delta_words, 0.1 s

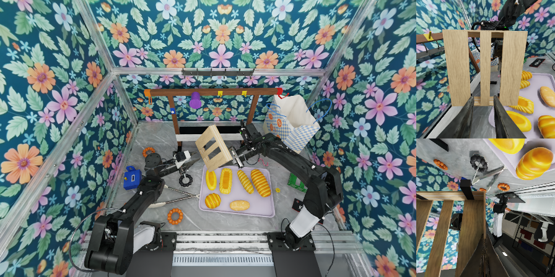R 66 665 384, -85 47 -25, 44 36 -82, 4. L -50 644 415, 89 2 45, 42 35 -84, 32. Camera 901, 1 78 63, 100 -1 0

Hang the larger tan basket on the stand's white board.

R right 1 down 2 away 2 tipaway 1 close 4 L left 1 down 1 ccw 1 close 1
